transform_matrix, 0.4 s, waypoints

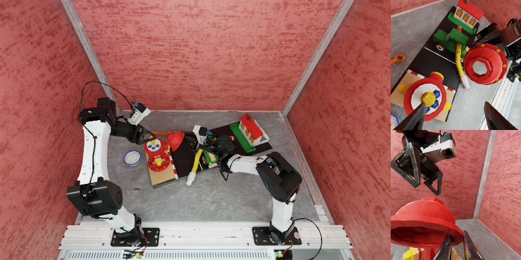R 355 103 267, 32 92 23, 92 -35 15, 13. L 327 239 304, 29 -71 -64, -69 -62 37, 71. Camera -119 58 886, 63 -1 -78, -1 -100 1
right matrix: -0.219 0.923 0.315 0.355 -0.168 -0.354 0.920 0.103 0.961 0.149 0.232 0.267; gripper: 0.013
left matrix: 0.663 -0.688 0.293 0.327 -0.335 -0.624 -0.706 0.239 0.669 0.370 -0.645 0.304; gripper: 0.071

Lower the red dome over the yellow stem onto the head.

right matrix: -0.267 0.898 0.350 0.366 -0.239 -0.413 0.879 0.111 0.934 0.151 0.325 0.283; gripper: 0.000
left matrix: 0.811 -0.505 0.296 0.319 -0.071 -0.586 -0.807 0.206 0.581 0.634 -0.511 0.348; gripper: 0.072
